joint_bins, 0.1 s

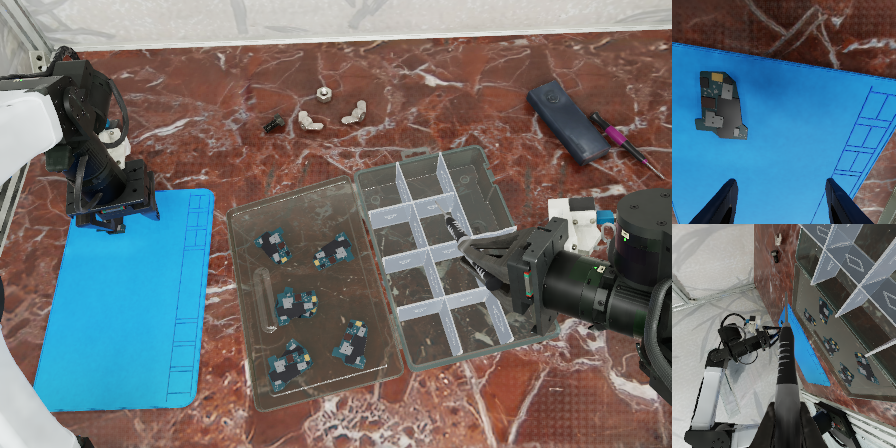R joints 21 51 31 -12 -31 86, 239 -118 198, 49 75 -44, -43 -23 -87, 14. L joints 3 114 83 -59 1 -8, 367 322 53, 0 -2 -100, 20 -98 2, 59. Camera 5 -9 726, 46 6 -89, 1 -100 -6

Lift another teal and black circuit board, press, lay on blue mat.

128 128 128 128 128 128 0 115 128 130 129 131 102 164
